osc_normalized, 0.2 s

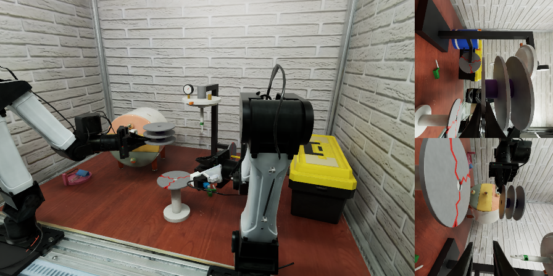R 261 -117 158, 35 93 -9, 0 10 100, 24. L 307 92 201, 44 -90 -1, 2 0 100, 4. Camera -350 -300 462, 92 24 -32, 25 -97 0

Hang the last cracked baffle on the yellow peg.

[-0.009, -0.046, -0.077, 0.014, 0.011, 0.106, 0.47, 0.000, 0.000, 0.000, 0.000, 0.000, 0.000, 1.00]
